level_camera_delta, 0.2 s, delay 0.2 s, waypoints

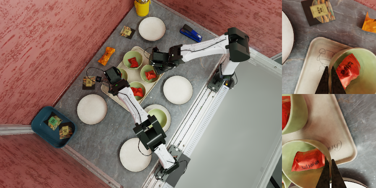R 103 877 330, -22 97 11, 88 15 44, 8. L -163 878 231, -33 91 26, 32 -15 94, 9. Camera 930, 0 98 20, 100 0 0

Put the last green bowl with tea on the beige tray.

R510470500500500499515 L500470500500501499513
